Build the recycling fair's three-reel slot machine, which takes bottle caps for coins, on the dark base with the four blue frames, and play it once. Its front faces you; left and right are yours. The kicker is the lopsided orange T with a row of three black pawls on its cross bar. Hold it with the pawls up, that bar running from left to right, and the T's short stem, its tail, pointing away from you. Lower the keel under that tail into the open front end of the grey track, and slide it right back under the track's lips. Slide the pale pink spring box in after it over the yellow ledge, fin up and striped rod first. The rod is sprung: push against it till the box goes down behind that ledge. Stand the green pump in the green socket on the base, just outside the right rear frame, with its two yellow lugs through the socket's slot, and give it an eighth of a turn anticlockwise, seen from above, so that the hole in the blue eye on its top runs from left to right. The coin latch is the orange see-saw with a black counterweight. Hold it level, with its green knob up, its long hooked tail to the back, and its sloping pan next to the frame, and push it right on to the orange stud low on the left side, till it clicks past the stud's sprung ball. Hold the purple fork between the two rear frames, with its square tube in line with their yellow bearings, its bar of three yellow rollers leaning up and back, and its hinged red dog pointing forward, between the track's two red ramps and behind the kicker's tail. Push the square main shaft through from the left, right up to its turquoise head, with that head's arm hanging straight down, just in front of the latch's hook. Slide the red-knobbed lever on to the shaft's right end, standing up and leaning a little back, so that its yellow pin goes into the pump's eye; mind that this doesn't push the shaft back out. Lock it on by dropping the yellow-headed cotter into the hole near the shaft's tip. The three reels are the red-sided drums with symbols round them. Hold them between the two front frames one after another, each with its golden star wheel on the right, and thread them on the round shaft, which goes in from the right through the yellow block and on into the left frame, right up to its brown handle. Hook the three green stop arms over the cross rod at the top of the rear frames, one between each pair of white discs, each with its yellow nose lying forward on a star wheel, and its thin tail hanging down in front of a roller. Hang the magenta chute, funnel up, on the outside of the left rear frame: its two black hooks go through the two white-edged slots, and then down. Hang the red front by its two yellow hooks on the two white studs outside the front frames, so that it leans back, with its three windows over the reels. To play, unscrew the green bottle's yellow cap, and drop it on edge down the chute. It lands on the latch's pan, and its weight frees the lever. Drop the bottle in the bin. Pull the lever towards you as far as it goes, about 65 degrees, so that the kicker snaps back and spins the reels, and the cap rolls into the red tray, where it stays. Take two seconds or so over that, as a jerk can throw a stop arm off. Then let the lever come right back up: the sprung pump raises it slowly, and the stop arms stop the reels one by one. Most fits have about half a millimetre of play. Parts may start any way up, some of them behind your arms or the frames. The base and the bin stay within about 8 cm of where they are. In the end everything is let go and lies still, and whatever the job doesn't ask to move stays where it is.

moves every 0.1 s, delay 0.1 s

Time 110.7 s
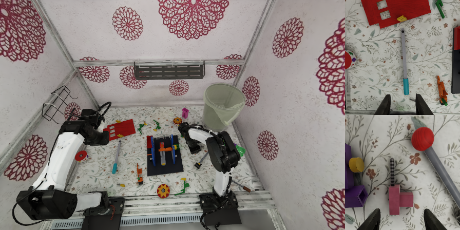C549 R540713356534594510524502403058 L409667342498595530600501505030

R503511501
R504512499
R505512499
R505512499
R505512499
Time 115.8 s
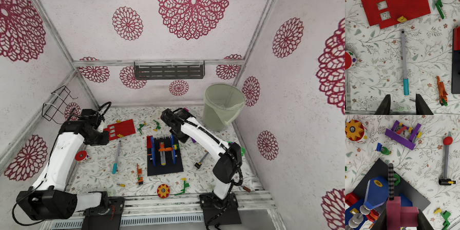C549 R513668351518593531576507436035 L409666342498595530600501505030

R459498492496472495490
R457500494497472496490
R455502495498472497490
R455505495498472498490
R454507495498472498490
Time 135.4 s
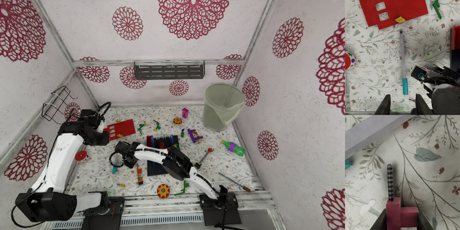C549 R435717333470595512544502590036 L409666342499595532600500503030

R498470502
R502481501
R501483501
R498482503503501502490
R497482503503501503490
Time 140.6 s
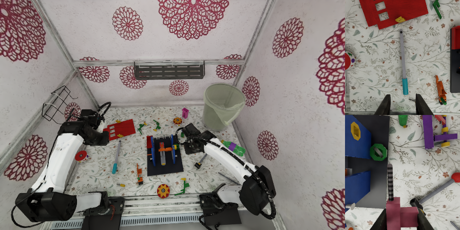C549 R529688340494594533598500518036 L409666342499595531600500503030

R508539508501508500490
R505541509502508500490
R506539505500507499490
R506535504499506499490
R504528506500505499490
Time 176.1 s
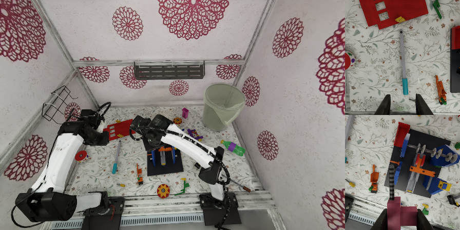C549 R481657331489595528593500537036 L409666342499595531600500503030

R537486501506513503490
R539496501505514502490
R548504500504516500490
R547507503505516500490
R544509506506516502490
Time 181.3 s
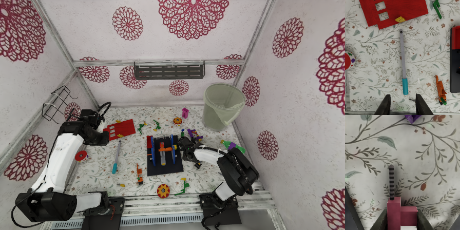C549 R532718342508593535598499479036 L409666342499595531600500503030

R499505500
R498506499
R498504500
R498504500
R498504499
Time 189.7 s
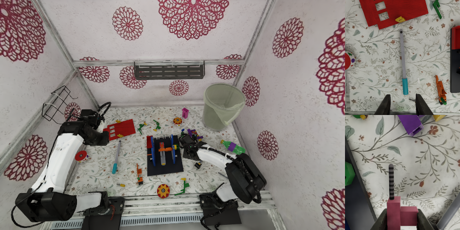C549 R531710343504593537598504480036 L409666342499595531600500503030

R502493498
R500492501
R499492502
R498492503
R498492504
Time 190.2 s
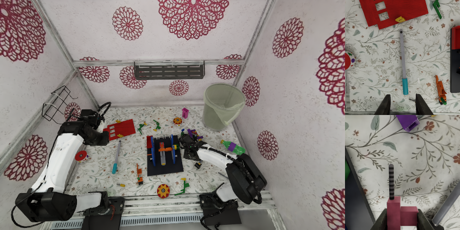C549 R532709342506593535598501480036 L409666342499595531600500503030

R499495503
R500498501
hold
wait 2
R498489500500498500490
R496477499500497500490
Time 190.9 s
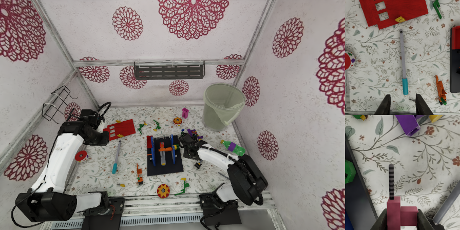C549 R531708342505593536598502480036 L409666342499595531600500503030

R493464500500495500490
R491457499500494500490
R492458496498494498490
R496473492497495497490
R493475490496494497490
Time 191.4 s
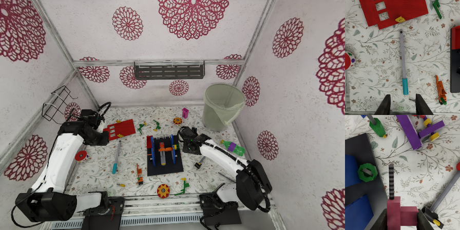C549 R528692345501592540599505484036 L409666342499595531600500503030

R491474489496493497490
R486464492497492498490
R488474494497494498490
R486478493496493497490
R481483491495492496490
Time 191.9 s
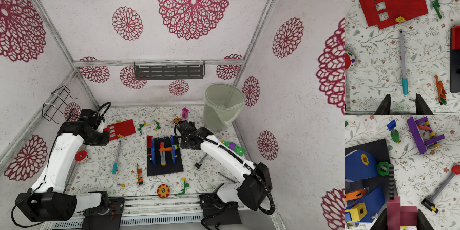C549 R524678344498591540599506491036 L409666342499595531600500503030

R474477493496490496490
R480483494497492497490
R477489494496492497490
R472494493496491496490
R461492494496489496490
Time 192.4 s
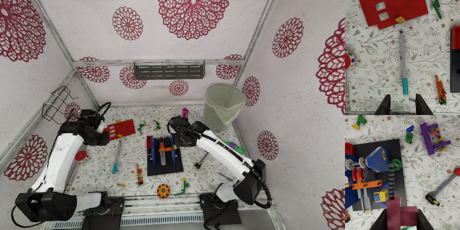C549 R514667342495592539600504503036 L409666342499595531600500503030

R470495495497492497490
R470499495498492497490
R467503494497492497490
R457504495498490497490
R465505496498492498490
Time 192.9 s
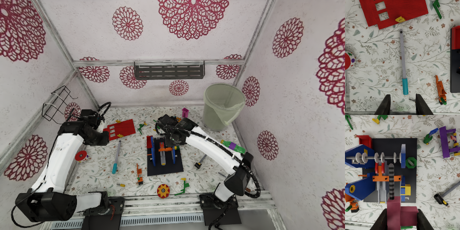C549 R501664340492593537599503515036 L409666342499595531600500503030

R467508496498493498490
R465508496499493498490
R456509497499491498490
R464510496499492498490
R466514496499493497490
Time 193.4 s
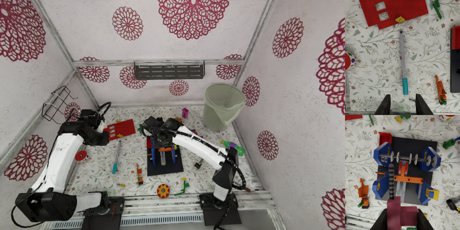C549 R487664338488593536597503526036 L409666342499595531600500503030

R465517496499493498490
R457519497499492498490
R465518496499493498490
R465521496500493499490
R465523497500493499490
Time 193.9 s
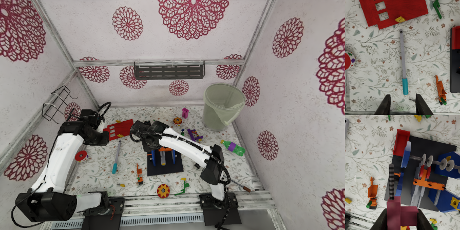C549 R474670336487594533594501535036 L409666342499595531600500503030

R457525498501493500490
R452531498501492501490
R453534497500493500490
R455534498500493501490
R466524499501495502490
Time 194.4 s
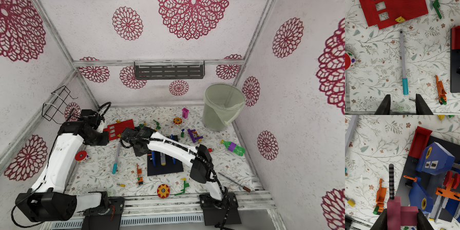C549 R459679335486594532591500542036 L409666342499595531600500503030

R468526498501495501490
R466528497501495501490
R459535497501494501490
R467533496500495500490
R469533496500496500490
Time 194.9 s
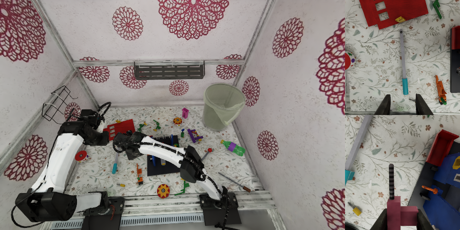C549 R450687334483594531588500547036 L409666342499595531600500503030

R468532497501496501490
R462535497501495502490
R462541495501495501490
R463543494500495500490
R470536495500496500490
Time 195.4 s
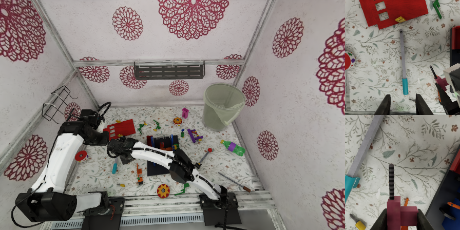C549 R438700332481593530586500552036 L409666342499595531600500503030

R476529496500496500490
R486528496
R491529496
R493531495
R494534494 L502500500
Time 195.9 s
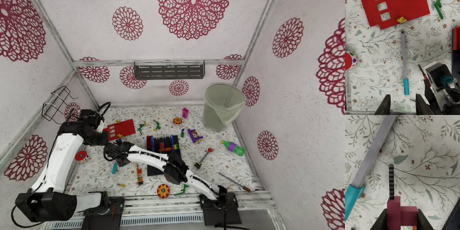C549 R432705333479593530584501554036 L409666342498595532600501504030

R495533494
R495531495
R495529495
R496529495
R497530495
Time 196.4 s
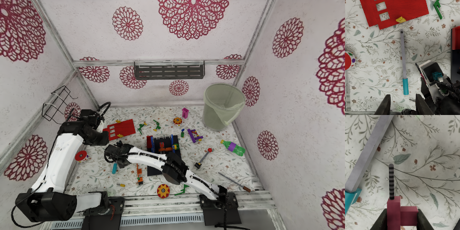C549 R432710332479593530584501554036 L409666342499595532600500504030

R497528495
R496522495
R496520495
R498520495
R498519494
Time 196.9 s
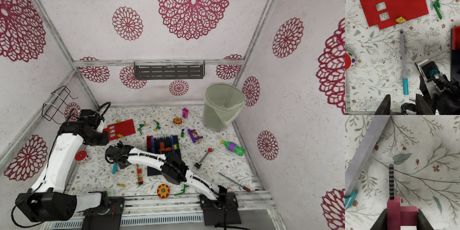C549 R432713333479593530584501554036 L409666342499595532600500504030

R498519494
R499519494
R499518495
R500514497
R500506499
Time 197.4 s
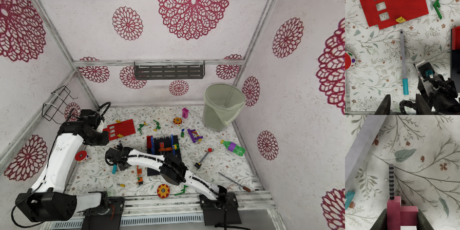C549 R431717331480593530584500555036 L409666342499595532600500504030

hold
R500496501
R500495501
R500496501
R500496501
R500496501
R500496501
R500496500
R500496500
R499496500
R499495501
R499495501
R499495501
R499496500
R499495500
R499495500
R499497501
R499498502
R499500502501501502490
R499501502
R499501502
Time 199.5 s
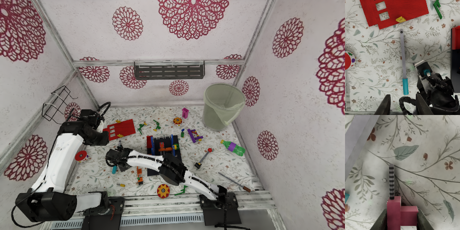C549 R431719331481594529584500555036 L409666342499595531600500504030

R499500502
hold
hold
hold
R500499501501501500515
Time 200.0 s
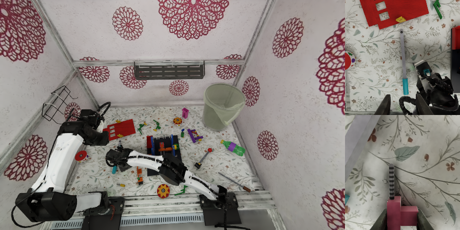C549 R431719331480593530584501555036 L409666342499595531600500504030

R500499500500501500515
R500499501500501500514
hold
hold
hold
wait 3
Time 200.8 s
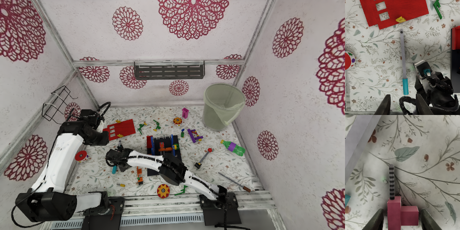C549 R431719331479593530584501554049 L409666342499595531600500504030

R502502500
R502503500
R502503500
R502503500
R501503500
R501503500
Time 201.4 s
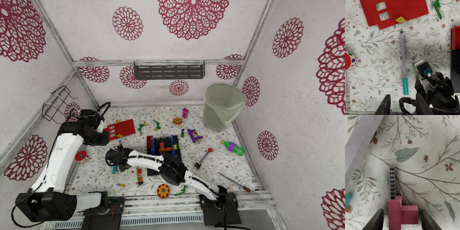C549 R431718331480593530584501554049 L409666342499595531600500504030

R501503500
R501503500
R501502500
R501502500
R501503500
R501502500
R501502500
R501502500
R501502500
R501502500
R501502500
R501502500
R501502500
R501502500
R501502500
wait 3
R500498498
R500495495500499500500
R502485492
R504476490
R507460487 L503508499498498499500
R510447485 L505515499496496498500
R507450486501500503500 L505516499495495498500
R513452484501502503500 L507525498492493497500
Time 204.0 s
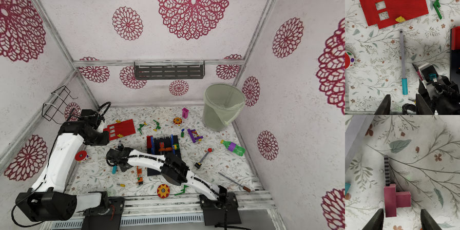C549 R435713329482594529584499554049 L410666342499595531600499505030

R521460483501503502500 L508532498490490497500
R530462481500504500500 L509537497488488496500
R519467486501503502500 L506529498492490497500
R517463489501503503500 L506528499492489497500
R521465488501503503500 L507529499492488497500
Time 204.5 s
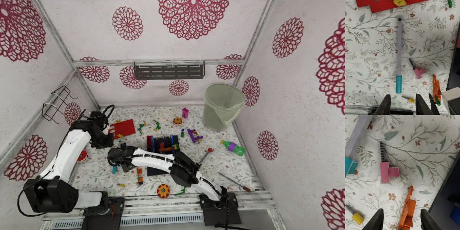C549 R443700324483594530586499552049 L413676341500598519599497514030

R530464485500504501500 L509535498489487497500
R522468488500503502500 L507530497491490497500
R522466490501504503500 L508529496491490497500
R526469490501504502500 L509530496491489496500
R535469489500505500500 L511536495488488496500
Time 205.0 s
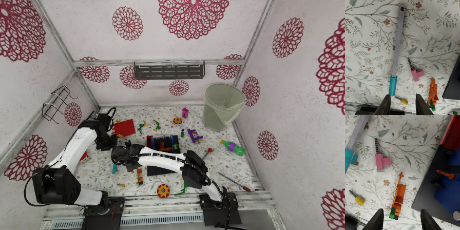C549 R452690321483594531588500548049 L415685342501600509596496526030

R525473492500504501500 L509530494490490496500
R527472493501504501500 L509529493490489496500
R531474493500504501500 L510529492489488496500
R540474492500505499500 L511535491487487496500
R529476494500504500500 L509530490488490497500
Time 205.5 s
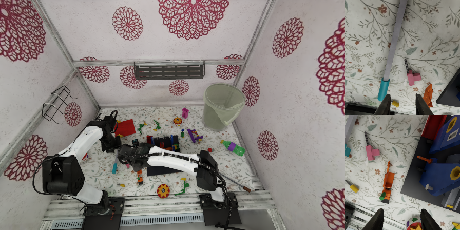C549 R463682318484594531590500544049 L418694342505600499592496538030

R531476498500505501500 L509529489488490497500
R535479499500505500500 L510529490488489496500
R543479499500506499500 L512535488486487496500
R532481499500504500500 L510529487488490496500
R532481499500504500500 L507518487492493497500
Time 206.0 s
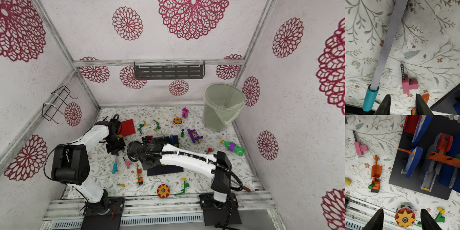C549 R476674318486594532592501539049 L421705342509599488587498549030

R536484500500505500500 L504508489495496498500
R544484501499506499500 L503505488495497499500
R533485500500504499500 L502505487495498499500
R532484501500504500500 L502505487495498499500
R535488500499504499500 L501505488495499500500
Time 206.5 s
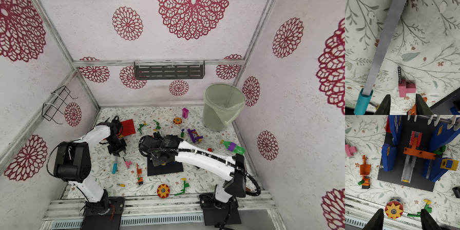C549 R489667319486593534594502533049 L422708341511598486585498552030

R544488502499505498500 L501503492496499500500
R534488500499503499500 L500501495
R533488500499501499500 L500501495
R535490500498501498500 L499501496
R542490502498502498500 L499501497
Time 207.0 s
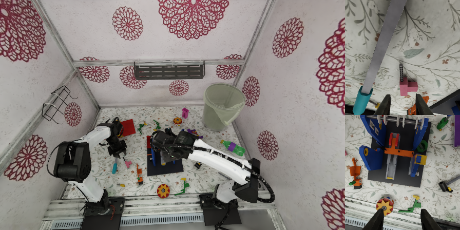C549 R502663322489593535596501526049 L422708340512598484585498553030

R531491498 L499501498
R531492498498500499500
R533495500497500499500
R540495503496502499500
R529495500497500499500
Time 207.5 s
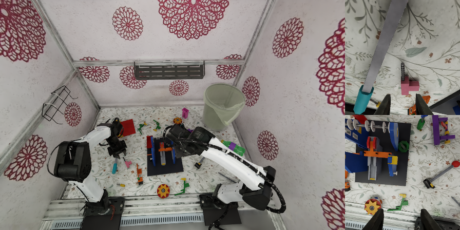C549 R517659326493593536598500519049 L422708339512598483585499553030

R527496500497499500500
R529499503497499500500
R537500507497501500500
R526499503497499500500
R523500504497497500500
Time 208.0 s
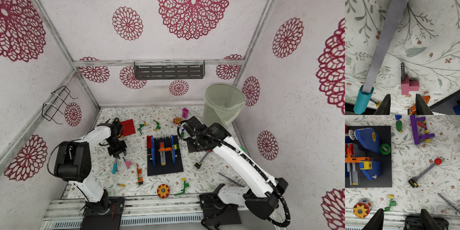C549 R533657331497593536600500510049 L422708339512598483585499553030

R525503508497497501500
R533504513497499501500
R521502509499497502500
R516503512500495502500
R517505516501495503500
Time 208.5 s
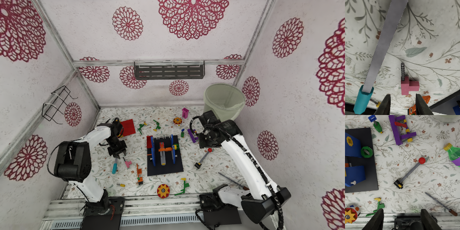C549 R545659334500594533600498505049 L422708339512598483585499553030

R524507521501498503500
R516505519501497503500
R509505519501495503500
R506506519501495503500
R506507518501496503500
